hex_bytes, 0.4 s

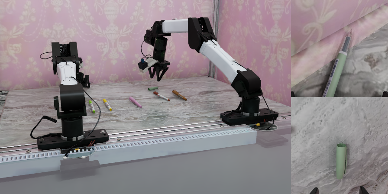R 48 312 1509, -13 98 14, -68 -19 71, 41. L -332 364 1568, 25 58 78, 95 0 -30, 91. Camera 376, 0 26 96, 100 0 0

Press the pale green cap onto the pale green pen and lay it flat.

8027FE8028008008008CF80B7F97F88148147FB011
